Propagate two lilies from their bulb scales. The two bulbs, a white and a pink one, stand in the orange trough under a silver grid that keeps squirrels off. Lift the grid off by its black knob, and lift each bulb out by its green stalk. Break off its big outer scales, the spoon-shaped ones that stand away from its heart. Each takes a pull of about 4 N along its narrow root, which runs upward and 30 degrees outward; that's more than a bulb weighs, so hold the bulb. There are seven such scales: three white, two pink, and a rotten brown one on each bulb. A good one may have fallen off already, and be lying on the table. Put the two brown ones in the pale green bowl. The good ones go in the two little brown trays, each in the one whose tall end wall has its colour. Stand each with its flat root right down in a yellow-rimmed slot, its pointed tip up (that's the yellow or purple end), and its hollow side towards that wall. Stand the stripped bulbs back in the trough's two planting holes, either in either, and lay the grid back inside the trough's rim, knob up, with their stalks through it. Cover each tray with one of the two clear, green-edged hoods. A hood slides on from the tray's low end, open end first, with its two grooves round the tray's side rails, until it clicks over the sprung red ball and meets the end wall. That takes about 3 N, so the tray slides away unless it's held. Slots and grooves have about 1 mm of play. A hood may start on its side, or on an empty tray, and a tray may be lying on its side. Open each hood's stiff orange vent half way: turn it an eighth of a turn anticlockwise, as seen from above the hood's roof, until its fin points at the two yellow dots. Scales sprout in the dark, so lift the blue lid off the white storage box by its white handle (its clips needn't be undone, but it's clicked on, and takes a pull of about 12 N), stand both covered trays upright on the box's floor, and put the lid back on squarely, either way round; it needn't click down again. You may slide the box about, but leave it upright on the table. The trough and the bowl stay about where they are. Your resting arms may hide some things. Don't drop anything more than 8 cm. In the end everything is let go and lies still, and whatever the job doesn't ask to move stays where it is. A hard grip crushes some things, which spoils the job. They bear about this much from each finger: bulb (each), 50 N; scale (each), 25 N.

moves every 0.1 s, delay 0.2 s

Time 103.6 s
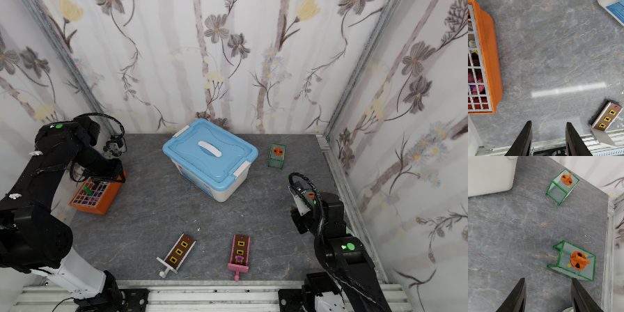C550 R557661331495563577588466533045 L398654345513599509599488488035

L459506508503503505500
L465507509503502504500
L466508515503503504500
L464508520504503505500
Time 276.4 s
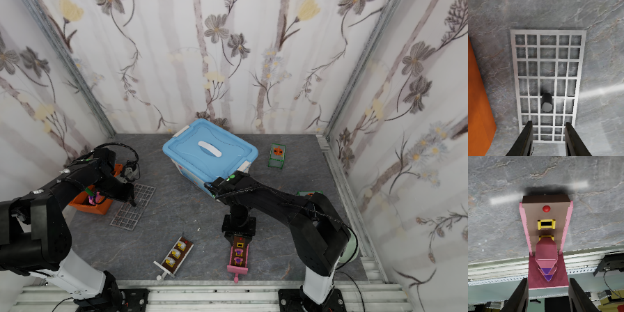C550 R507681302505592461599490489041 L396685346506599513597498476034

L500501498
L501501499
L501501499
hold
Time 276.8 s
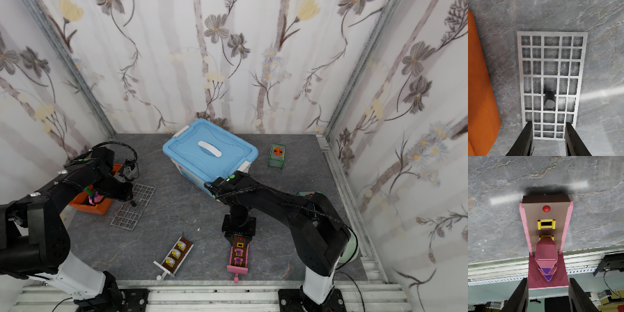C550 R507681302505592461599490489041 L396684345504599514597499476034

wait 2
L500512501
L501521501
L501524502
L500525504
L500522507501501499500
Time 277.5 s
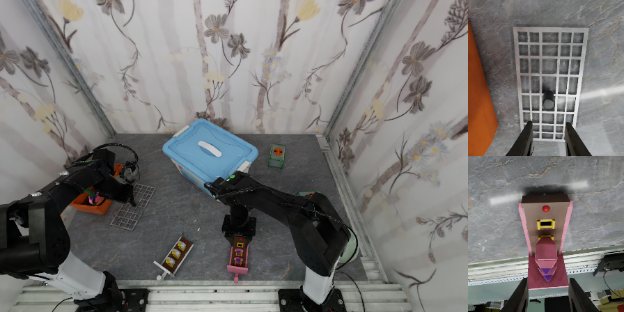C550 R507681301505592461599490489041 L396687344504599513597499476034

L499520507
L500518507
L500516506
L500516505
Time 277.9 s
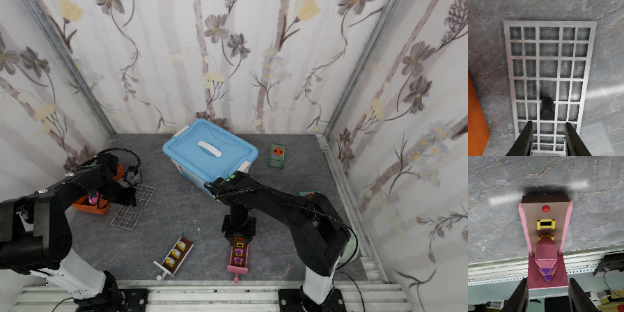C550 R507681301505592461599490489041 L396692344504599513597499476034

L500513504
L500514504
L501514504
L501513503
